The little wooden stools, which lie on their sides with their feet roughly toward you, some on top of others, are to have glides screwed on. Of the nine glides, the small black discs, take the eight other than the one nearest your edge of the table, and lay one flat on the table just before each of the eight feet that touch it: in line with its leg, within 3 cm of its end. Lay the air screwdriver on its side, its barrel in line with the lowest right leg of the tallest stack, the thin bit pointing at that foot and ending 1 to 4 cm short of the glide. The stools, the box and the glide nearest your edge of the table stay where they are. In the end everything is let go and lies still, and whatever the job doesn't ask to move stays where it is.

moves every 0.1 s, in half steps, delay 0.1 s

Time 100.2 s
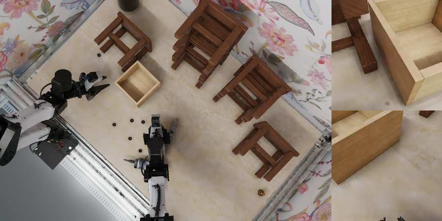C583 R494772275499554584600498502014 L442772314582547534538501407033

R580484519508524500500 L531522388492554510500
R581484524510524502500 L529520392494554508500
R582484528511524501500 L529516395494554508500
R582492531511524501500 L532508401497552506500
R582506531508524500500 L534504404497552506500
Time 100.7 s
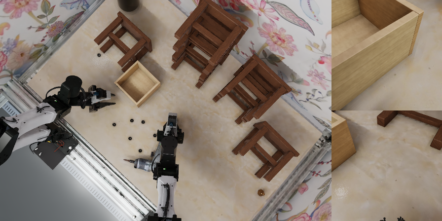C583 R510769277512551585599498488014 L449775295586551505505500400033

R581514529506522500500 L533504405497552506500
R581516529506522500500 L531506407495550507500
R582514531507524499500 L531504407497550506500
R582514531507524499500 L531504407497550506500
R582516531507524499500 L530504408497550506500
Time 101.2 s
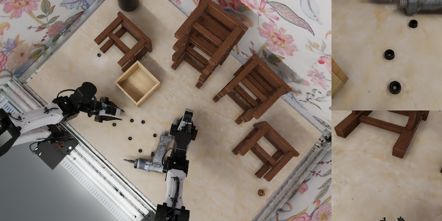C583 R526771282524548584597496475014 L458775279581553478473501404033

R584516530507524499500 L529504409498550507500
R585516531507524499500 L527504411498550507500
R560514521506518500500 L514504436497536506500
R551518521506516500500 L510504442497532506500
R544520519506514500500 L506506444497530506500
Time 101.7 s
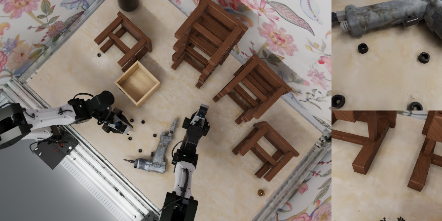C583 R540772286535546582593495463014 L466776264571556457447502415033

R546524523506514500500 L510504440497532506500
R536522516504512502500 L504504453497524506500
R528520516504508502500 L500504462495520507500
R521520514504506502500 L497502464495520507500
R520522517504506502500 L498502462494520505500
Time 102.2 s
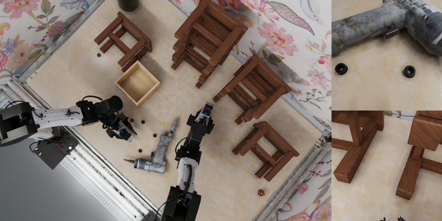C583 R545774288539544581591495459014 L469776257564557448436503424033

R518526514503506503500 L495502464494518505500
R518524514503506503500 L492504467494518505500
R516524512503506503500 L493504469495516507500
R516522512503506503500 L496502469495516507500
R516524512503506503500 L494502470495516507500
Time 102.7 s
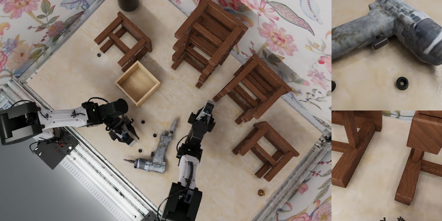C583 R547775290540544580591495458014 L471776253559557443429503429033

R517522509503506503500 L490502477495512507500
R514520506503506503500 L487504482493508507500
R513518505 L484502485493506507500
R510516505 L484502485493506507500
R510516505 L484502485493506507500
R510516505 L485502487493506507500
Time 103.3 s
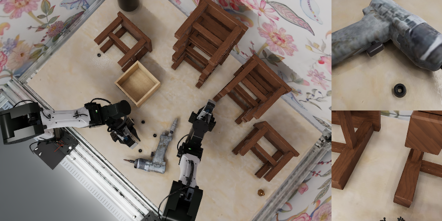C583 R547776291540544580590495457014 L472776252557558441427503432033

R508516503 L488502487494506505500
R507510502 L492502491496504504500
R504502502 L495500494
R503496503
hold
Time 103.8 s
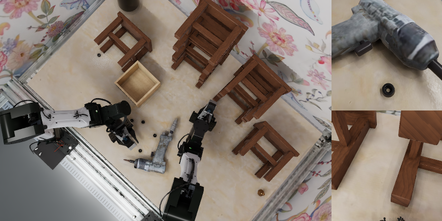C583 R549778291542544580589497455014 L470777250554557438425499434033

hold
L504498502
hold
hold
hold
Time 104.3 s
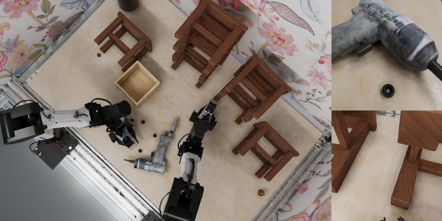C583 R549778292542543580589497455014 L470777250554557438425499434033

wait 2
R503510503 L509514489
R507516507 L517524480
R508520512 L521530476
R507518510499500499500 L522526486503494500500
R505510512 L522522494504492499500
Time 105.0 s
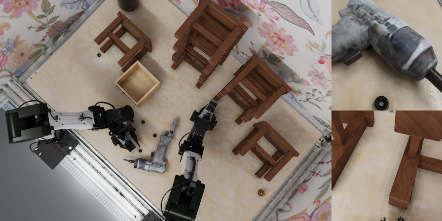C583 R550781292542545579589497455014 L472780245551557436423498437033

R504504510 L519518497504492499500
R504500510 L514520498503492500500
R504502507 L513518499503492500500
R504504507503502497500 L513518499503492500500
R505504506 L511518498501492501500
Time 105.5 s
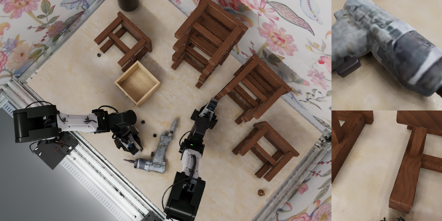C583 R551783294542545579589497454014 L475782243552557436423500437033

R504502504 L508516500503492503500
R501498504 L505512506503492503500
R501496504 L505508509503492500500
R501496504 L504506510503492500500
L502508509503492500500
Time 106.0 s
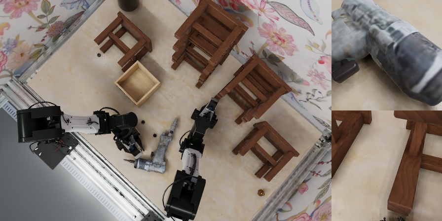C583 R551783294543544579589496454014 L476783242553557436423500436033

L500510508503492503500
L498510507503494503500
L496508504
L496506501
L497504500
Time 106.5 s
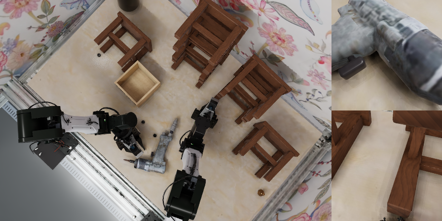C583 R552783295543543579588496453014 L476784243554558439425501434033

hold
hold
hold
R499500499500500500514 L500500500500500500476
R500500500500500500512 L499500501500500500476
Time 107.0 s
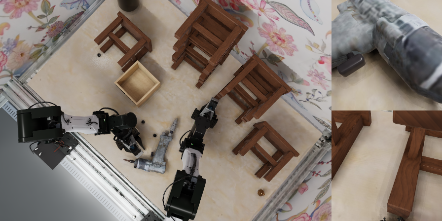C583 R552783295543543579588496453016 L476785243554558439425500433028

R500500500500500500507 L499500501500500500487
hold
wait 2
R496488496500500500508 L499482501500500500505
R492474491500500500508 L499462501
R488458484500500500505 L494450511500496500500
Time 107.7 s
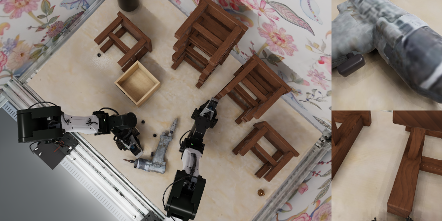C583 R552783295544543579588496453030 L476785243554558439425500433014

R486440475 L493438519500494497500
R479434471500498500500 L487444536500490494500
R470434473 L478458550499484496500
R453454472497494503500 L464474562497480497500
R439474469493490504500 L454484563497480497500
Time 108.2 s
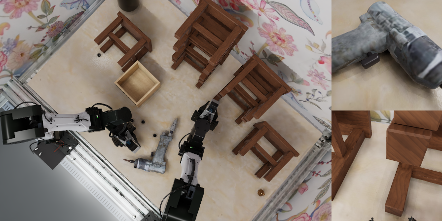C583 R550775292544541580588496453033 L473777249559558444431501428014

R428484468491488505500 L453484564496482496500
R425484468491488505500 L456480564498482491500
R422480471494488505500 L456480564498484491500
R422480471494488505500 L454480563498484491500
R424482467494490505500 L456482562498486491500
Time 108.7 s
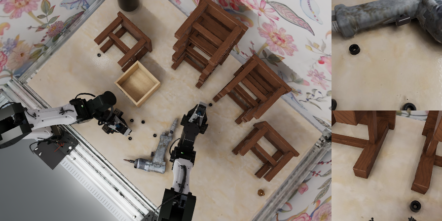C583 R537772288537545581592496461033 L464776265569557455445501416014

R427484464494490505500 L455486560498486491500
R428488462493490507500 L456488559498486491500
R428490462493490507500 L456488559499486490500
R428492462493492507500 L459486559499486490500
R427494461494492505500 L462486559501486489500
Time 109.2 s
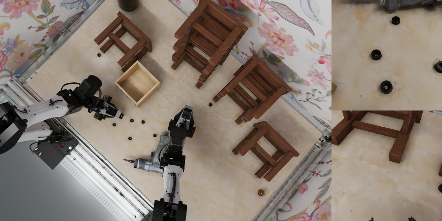C583 R523770284529548583595496469033 L456776281578555468461501408014

R428498460494492505500 L462486559501488489500
R431498460494492505500 L462486559499488490500
R434498460493492507500 L460488560499488490500
R433498461493492507500 L463484563501488489500
R434500460494492505500 L467482565501488489500
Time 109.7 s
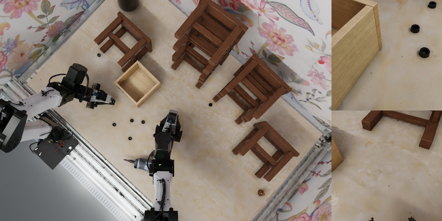C583 R508770279522551584597497476033 L447776296583552481477502403014

R433504458493492504500 L468482566501488489500
R434510457491492505500 L477482570502486487500
R435510459491492505500 L484482574502484487500
R438512459493494504500 L501482575503480489500
R441514459493494504500 L516478580505478487500
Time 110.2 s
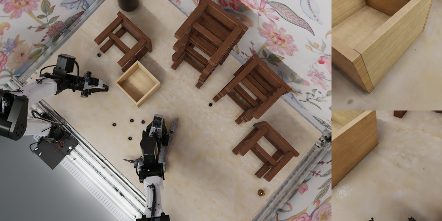C583 R494772275514553583599498485033 L440777310586550493491502400014

R461510465494498503500 L520478563506484489500
R468508467494498503500 L524482559505484490500
R469508469494498503500 L526486555505484493500
R466510469494498503500 L527490554505484493500
R474506472 L522488539506490495500
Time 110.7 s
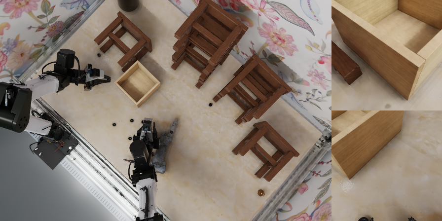C583 R485774271510555583599499489033 L443777319588547503502503400014

R483506472494500503500 L518492532504492496500
R487508474 L517492525506494497500
R486510472494500503500 L519498521503496497500
R484510474 L517500519
R487510474496498501500 L516500518
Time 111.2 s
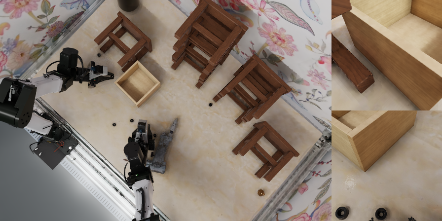C583 R480775269507556582600500491033 L446778323589546507505504400014

R487508477 L516498518504496499500
R487508477496498501500 L516496518506496497500
R490506480 L512494516506498497500
R495506483 L506494513
R501504483 L504494510
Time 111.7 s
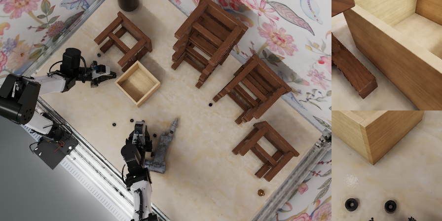C583 R477776268506557582600500493033 L448779324589545508507504400014

R501504483 L505492509
R501504483 L505494509
R501504483 L505494509
R499500487 L504494507
R500496494 L504494507
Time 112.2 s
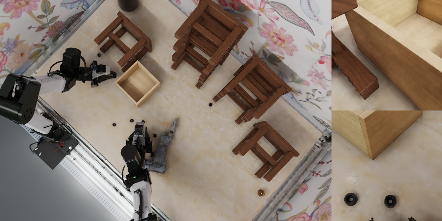C583 R477778267506558581600500493033 L448779324589545508507505400014

R500494497 L503494506
R502498496 L501496504
R502502496
hold
hold
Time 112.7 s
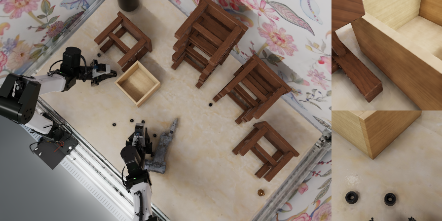C583 R477777266506558581600500492033 L449778325589545509507506400014

hold
hold
R501512516 L507508499
R501522528 L513516499
R501528537 L516520499
R501526543 L513518502
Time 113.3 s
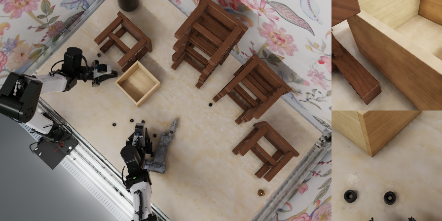C583 R477779266506559580600500492033 L450780325589545508506505400014

R501514543 L510510505
R502506541507498502500 L510508505
R500506538507498502500 L508508503
R500508535 L507508502
R498510534 L507508502
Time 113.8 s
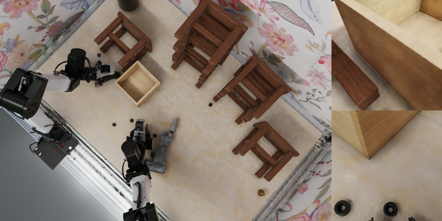C583 R477783270507559580600499491033 L452782325589545508506505400014

R501510534 L507508502500498500500
R500508530 L506506500
R499504525 L503504500
R498502521
R499502520
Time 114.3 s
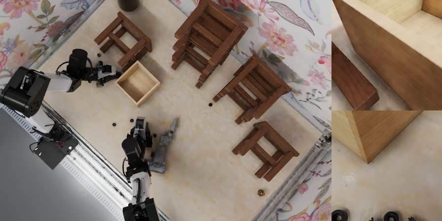C583 R478784272508559580600499491033 L453783325589545508507505400014

R499502520
R499502520
R499502514
R498502507
hold
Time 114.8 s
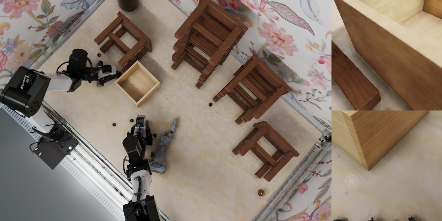C583 R477784275506558581600500492033 L453783325589545509507506400014

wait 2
L497502497
L497502497
hold
R500500500500500500476 L499502499500500500514
R500500500500500500476 L500500500500500500508
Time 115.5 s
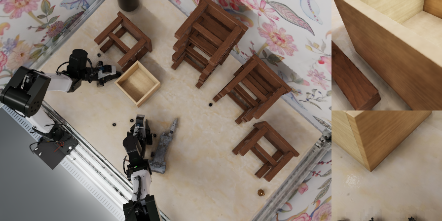C583 R477784275506557582600500493027 L453783325589545509507505400016

R501502499500500500487
R501500499500500500495
R501500499500500500495
R499500499500500500495
R499482499500500500504 L496488501
R501464499 L489478499
R510448499500502500500 L480464499
